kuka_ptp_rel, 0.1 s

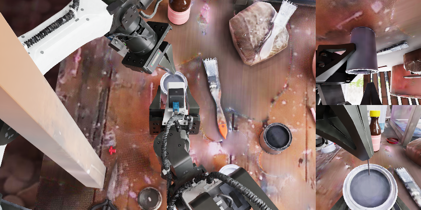R joints 54 129 50 64 33 8, 369 40 46, 92 33 -22, 34 -94 0, 54. L joints -20 125 103 -59 38 -103, 390 57 108, -9 -62 -78, 98 -17 2, 0. Camera 68 -33 980, 27 10 -96, 34 -94 0

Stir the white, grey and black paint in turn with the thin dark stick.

R: GRIP(42.8)
L: PTP_REL {A1 -0.66, A2 0.01, A3 0.03, A4 -1.42, A5 -0.06, A6 -0.10}
L: GRIP(0.0)
